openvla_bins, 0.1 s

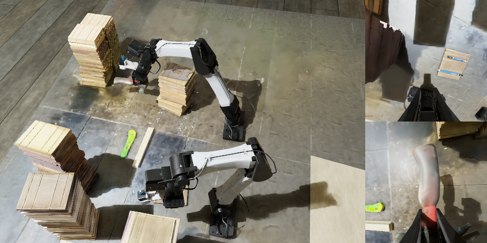R -233 -199 1502, -42 55 72, 27 -69 67, 27. L -46 286 1052, -16 62 76, -15 -78 61, 23. Camera 1193, 0 -62 -79

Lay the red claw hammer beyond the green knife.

119 147 119 127 128 125 0 128 128 128 128 128 128 65
